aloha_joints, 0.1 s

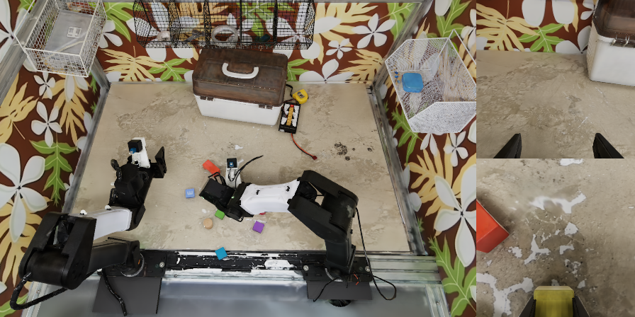R joints 64 109 59 -17 36 53, 252 6 29, 65 3 -76, 7 -100 2, 29. L joints -9 71 8 52 -6 -5, 333 268 128, 97 -6 -23, -4 -100 7, 55. Camera -134 -34 925, 48 3 -87, 2 -100 -2
[-0.159, 1.246, 0.134, 0.905, -0.108, -0.092, 0.58, 1.121, 1.899, 1.025, -0.300, 0.636, 0.931, 0.30]

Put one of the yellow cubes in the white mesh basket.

[-0.274, 1.024, 0.227, 0.399, -0.087, -0.178, 0.57, 1.123, 1.805, 1.083, -0.442, 0.648, 0.928, 0.00]
